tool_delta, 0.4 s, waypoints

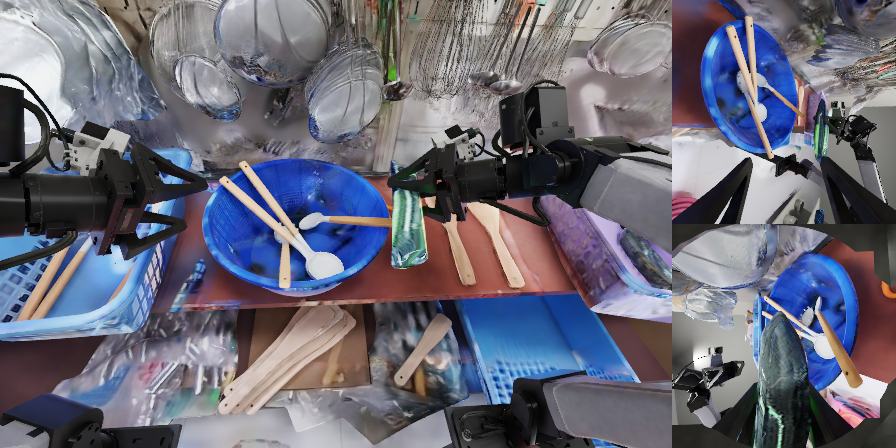R 112 319 366, -84 45 30, 48 88 5, 47. L -179 275 281, 65 51 56, 56 -82 11, 73. Camera 558, 2 74 68, 100 -3 0

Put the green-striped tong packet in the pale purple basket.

R525572405463493488456 L496485491509495501501
